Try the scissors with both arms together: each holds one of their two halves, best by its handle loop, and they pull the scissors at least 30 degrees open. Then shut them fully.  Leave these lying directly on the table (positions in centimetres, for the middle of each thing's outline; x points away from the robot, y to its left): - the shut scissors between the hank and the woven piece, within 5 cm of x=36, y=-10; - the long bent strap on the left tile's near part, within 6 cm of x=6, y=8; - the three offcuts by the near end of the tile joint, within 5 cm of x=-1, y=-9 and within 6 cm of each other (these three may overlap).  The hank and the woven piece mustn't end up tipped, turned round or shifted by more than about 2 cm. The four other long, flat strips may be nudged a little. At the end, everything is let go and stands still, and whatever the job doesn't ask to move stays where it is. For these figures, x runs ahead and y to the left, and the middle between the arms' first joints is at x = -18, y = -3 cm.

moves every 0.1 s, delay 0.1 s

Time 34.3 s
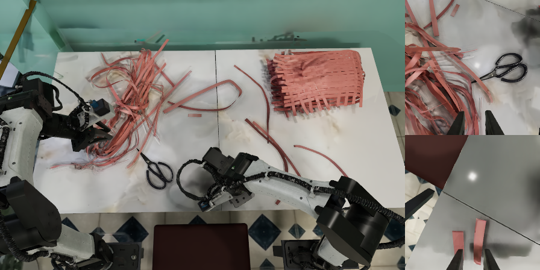C568 R521714291500600500452500588020 L434683325563576514534489407020

R466460503501524517509
R456473502500526518505
R450479502499527519500
R444483505500527521500
R440486508501528522500
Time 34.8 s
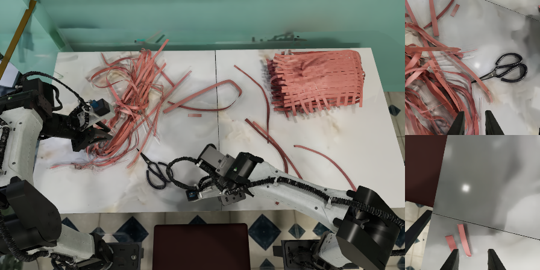C568 R511707291487599505477492597028 L434683325563576514534489407020

R438489510501528522500
R437489510501528523500
R436487512502528524500
R435486514503529524500
R434484516503529525500
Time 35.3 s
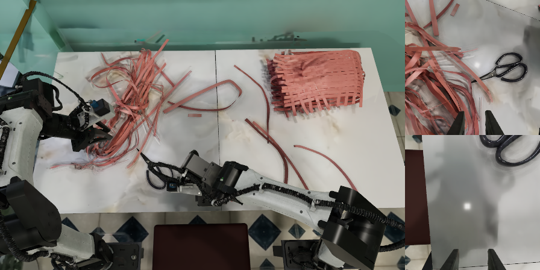C568 R492709291471595512510490599028 L434683325563577514534489407020

R434484517504529525500
R435482518504530525500
R435481519505530525500
R437480519505528524500
R443479519505526523500
